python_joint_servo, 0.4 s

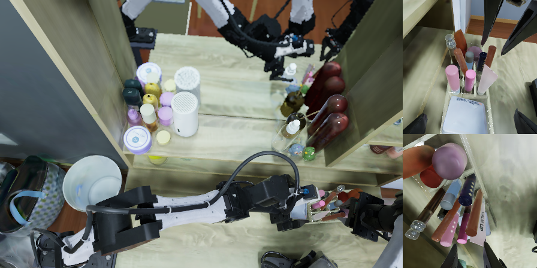R joints -46 69 51 -75 -17 58, 153 -394 126, 19 22 -96, -96 25 -13, 26. L joints -71 130 90 9 12 2, 173 -290 106, 10 -87 -49, -99 -14 6, 91. Camera 16 -23 896, 40 2 -92, 8 -100 1
right.servo_j([-0.799, 1.196, 0.895, -1.307, -0.290, 1.009])
right.gripper.move(0.026)
left.servo_j([-1.240, 2.261, 1.575, 0.152, 0.202, 0.039])
left.gripper.move(0.091)

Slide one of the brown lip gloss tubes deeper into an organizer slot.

right.servo_j([-0.805, 0.931, 0.899, -1.278, -0.220, 1.002])
right.gripper.move(0.025)
left.gripper.move(0.092)
